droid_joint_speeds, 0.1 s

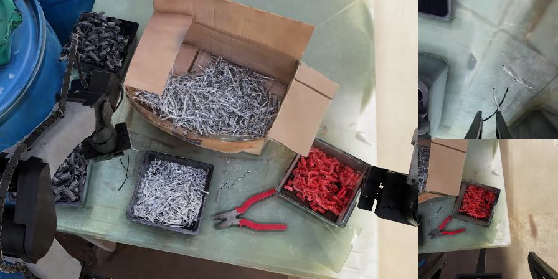R joints -13 77 98 -84 -5 -11, 273 -276 316, 45 0 -89, -1 -100 0, 93. L joints 5 101 64 -53 -1 -25, 303 261 49, 0 2 -100, 51 -86 -2, 18. Camera 51 -32 896, 37 9 -92, 24 -97 0

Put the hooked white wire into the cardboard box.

[0.00, 0.00, 0.00, 0.00, 0.00, 0.00, 0.00, 0.00, 0.01, 0.01, 0.00, 0.00, 0.00, 0.82]
